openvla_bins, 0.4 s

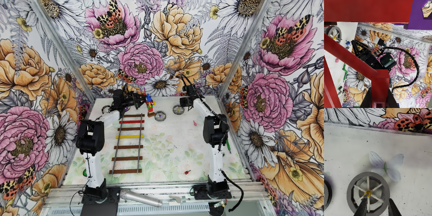R 164 -41 1026, -20 4 98, 97 -12 21, 28. L -102 -68 885, 92 -26 30, -3 -79 -62, 16. Camera 885, 0 -63 -77

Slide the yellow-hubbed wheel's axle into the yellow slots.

131 132 131 124 129 122 75 128 128 128 128 127 128 0
